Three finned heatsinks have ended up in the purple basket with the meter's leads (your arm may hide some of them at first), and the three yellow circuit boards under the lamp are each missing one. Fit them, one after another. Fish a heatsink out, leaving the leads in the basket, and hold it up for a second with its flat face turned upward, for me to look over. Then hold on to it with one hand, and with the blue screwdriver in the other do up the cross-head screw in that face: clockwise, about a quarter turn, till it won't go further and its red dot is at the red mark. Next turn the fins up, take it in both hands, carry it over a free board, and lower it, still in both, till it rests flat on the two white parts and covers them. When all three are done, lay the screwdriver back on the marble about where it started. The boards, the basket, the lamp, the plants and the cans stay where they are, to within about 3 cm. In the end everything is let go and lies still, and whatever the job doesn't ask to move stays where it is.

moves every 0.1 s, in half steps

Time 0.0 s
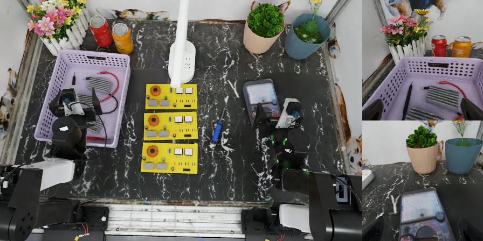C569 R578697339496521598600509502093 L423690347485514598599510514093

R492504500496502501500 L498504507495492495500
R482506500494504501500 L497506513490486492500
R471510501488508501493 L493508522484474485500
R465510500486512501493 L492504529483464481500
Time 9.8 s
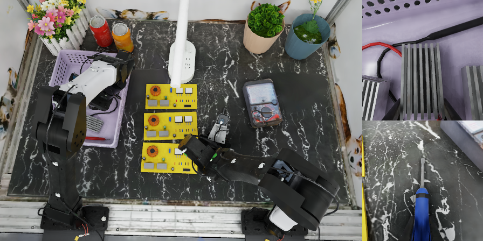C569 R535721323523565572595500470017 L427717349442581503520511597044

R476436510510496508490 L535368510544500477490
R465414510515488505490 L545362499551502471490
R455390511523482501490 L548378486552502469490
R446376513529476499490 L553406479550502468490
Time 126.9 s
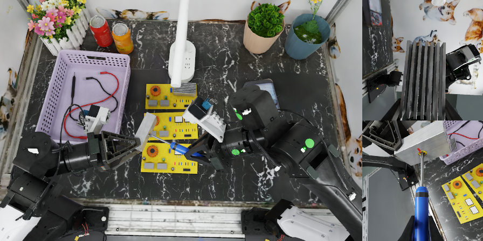C569 R506647286420560495531549581016 L481645291597505524504400503045

R488498501495496503490 L501496496
R487498499497496503490 L501496496
R489496498497496503490 L501496496
R489496498 L501496496
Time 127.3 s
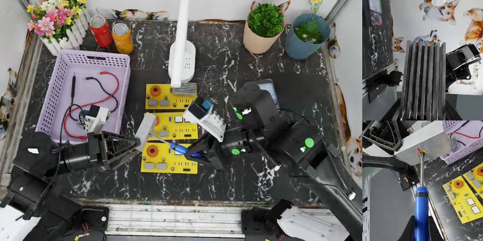C569 R506647286420560494531550581016 L481645291597505524504400503045

R489496498 L501496496
R489494498 L501494496
R489496498 L501494496
R489494498491494506490 L501494496
R489494498482494510490 L501494496
R489494498473494515490 L501494496
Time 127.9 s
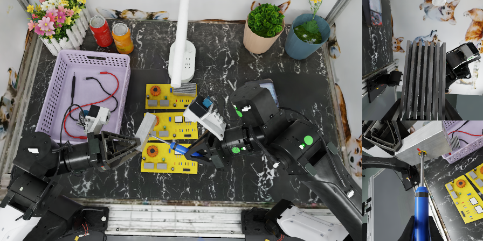C569 R506647286419558491530555578016 L481645291597505524504400503045

R489492498467494518490 L501494496
R487496499463492519490 L501494496
R487500499463492519490 L501494496
R487500499463494519490 L501494496
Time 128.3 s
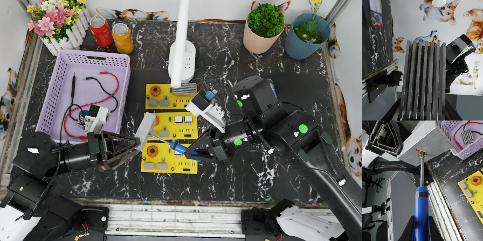C569 R506646286415549480525571566016 L480645291597505524504400503045

R487500499465494517490 L501494496
R487500499467494516490 L501494496
R488500501469494516490 L503494495
R489502498473494515490 L502494493
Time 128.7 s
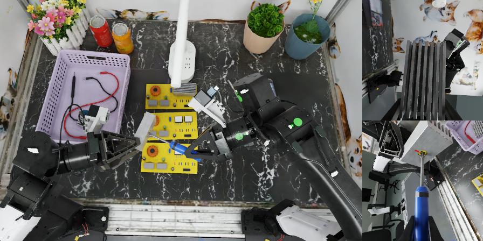C569 R506646286412539472519582554016 L480646291597505525505400503045

R489502498475494514490 L502494493
R489500498482494510490 L502492493
R489498498485494508490 L502492493504504499490
R491496498491494506490 L503492495504504499490
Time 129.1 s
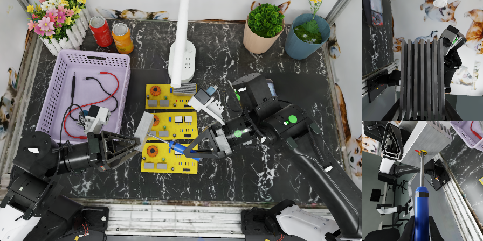C569 R505647286411534469516586548016 L480646291597505524505400503044

R493496496495496505490 L503492495504504499490
R495496495495496505490 L503492495506504499490
R495496495497496505490 L503492495504504499490
R495496495497496505490 L503492495504504499490
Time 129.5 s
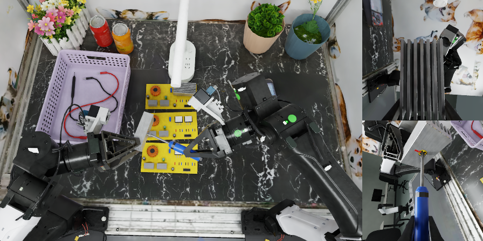C569 R505647286411533469516587547016 L480646291597505524505400503044

R495496495497496505490 L503492495504504499490
R495496495497496505490 L503492495504504499490
R495496495497496505490 L503492495
R495496495499496504490 L503492495504504499490
R495496495499496504490 L503492495504504499490
R495496495499496504490 L503492495
R510498491499496504490 L503492495504504499490
R524500488499496504490 L503492495
R537502483 L503492495
R544504479 L501494498
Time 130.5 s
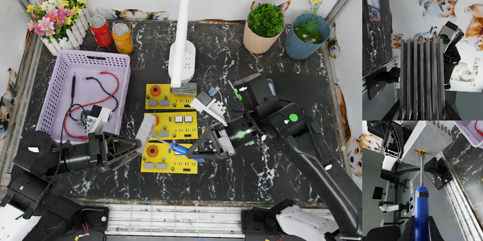C569 R507647285411531466512587548016 L481645289598505519504400503044

R559522490498506492490 L497498505
R571538504498516482490 L493500512502490501490
R569558523499528469490 L496514519508492506490
R563574532502534456490 L498522525513492513490
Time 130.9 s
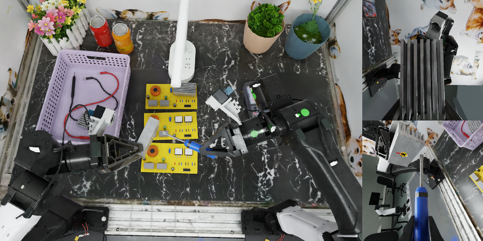C569 R515652289410536475521586547017 L482644287599504515504400497044

R542572531508532457490 L507540529520500522490
R534566537512536456490 L514558532523504529490
R530564546513542458490 L516576533523508536490
R528562557515546457490 L515586527525510537490
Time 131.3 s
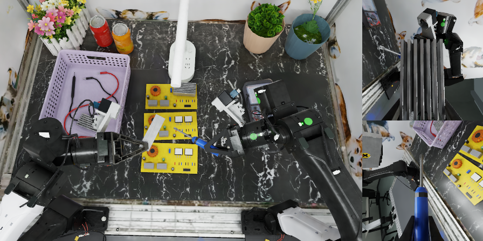C569 R519662294416553490544578545017 L485647291599511511513403479044

R524560558515548459490 L513584521530514538490
R524560558517548459490 L510584518532516538490
R524560558519548458490 L508584517532516538490
R527558559521548458490 L506588515530518538490
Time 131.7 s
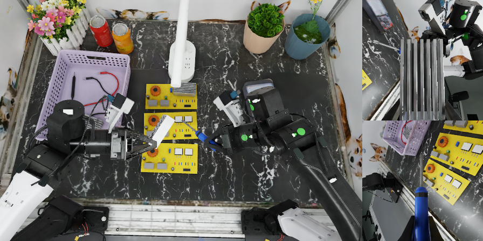C569 R520672300427568508565565538016 L488656295597525505524412459044

R528560559523550458490 L501586514532518538490
R531560560523550459490 L500588516532518540490
R533558562526552461490 L494590518531518542490
R534556566528554461490 L492590518531518544490
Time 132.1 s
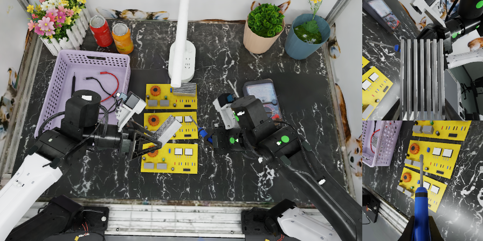C569 R522682305444579525582549528016 L490663298593536500529427438044

R534556566528554462490 L486590518529520544490
R537558567528554462490 L481592517529520544490
R541558566528556462490 L477592516527520545490
R542554564530556462490 L473590515526522547490
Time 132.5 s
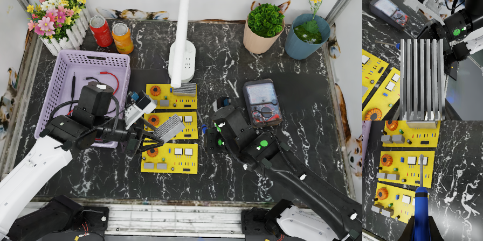C569 R524694311465585540594532514016 L490671303587550499530446421044

R544550562530556464490 L469588516526522547490
R549548558532556463490 L466584514526524547490
R553546557532556463490 L462586513524524548490
R556546552534556463490 L458584514522524548490
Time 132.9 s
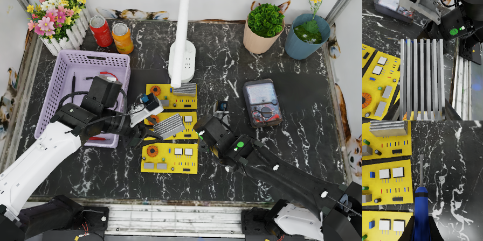C569 R527705316489585551599515495016 L489678309578562500525469408044

R557548548535552465490 L456580513519522547490
R555546542535546467490 L455574509515520546490
R552534537532540470490 L455568502508516541490
R542524531529530477490 L457562500505514538490
